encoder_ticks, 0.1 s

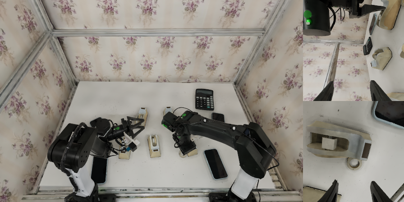R joints 45 102 71 -64 9 110, 224 -111 79, 5 -16 -99, -90 -43 2, 51. L joints -12 101 23 78 58 89, 305 91 159, 34 -94 -1, -2 0 -100, 57. Camera -135 59 870, 64 -2 -77, -1 -100 1
2559,3207,2857,1315,2145,3301,51,1908,3197,2311,2931,2711,3062,57

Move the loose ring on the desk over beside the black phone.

2566,3220,2819,1366,2172,3313,52,1908,3197,2311,2931,2711,3062,58
